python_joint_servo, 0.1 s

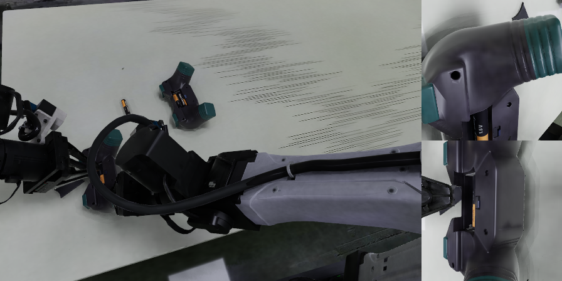R joints 53 97 49 -3 0 57, 246 23 60, 37 51 -77, 6 -84 -54, 37. L joints -21 102 54 -16 41 -32, 307 77 57, 8 -72 -69, 0 -69 73, 12. Camera 56 -9 562, 46 -24 -86, -25 -96 14
right.servo_j([0.930, 1.685, 0.853, -0.060, 0.000, 0.988])
right.gripper.move(0.037)
left.servo_j([-0.360, 1.785, 0.935, -0.285, 0.713, -0.556])
left.gripper.move(0.012)

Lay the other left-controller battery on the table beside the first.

right.gripper.move(0.031)
left.servo_j([-0.358, 1.849, 0.938, -0.275, 0.729, -0.546])
left.gripper.move(0.011)
